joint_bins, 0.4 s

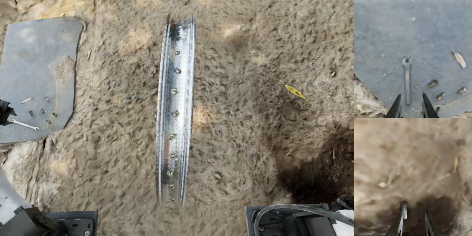R joints -77 122 30 -1 19 70, -3 -521 20, -32 -4 -95, -54 83 15, 29. L joints 41 175 133 -46 8 -30, 404 631 -62, 11 -7 -99, 94 -32 13, 25. Camera 60 -1 870, 33 -2 -94, -3 -100 1

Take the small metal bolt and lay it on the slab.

104 137 144 108 96 106 83 128 128 128 128 128 128 73
